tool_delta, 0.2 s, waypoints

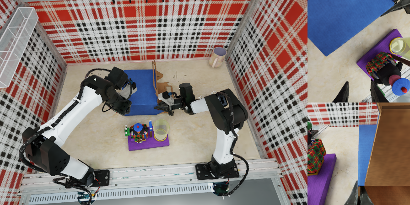R 12 783 441, -97 24 -4, -4 0 100, 2. L -132 677 368, 22 96 14, 82 -11 -56, 35. Camera 874, 0 86 52, 100 0 0

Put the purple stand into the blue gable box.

R500500500500500500498 L504524489520498482501
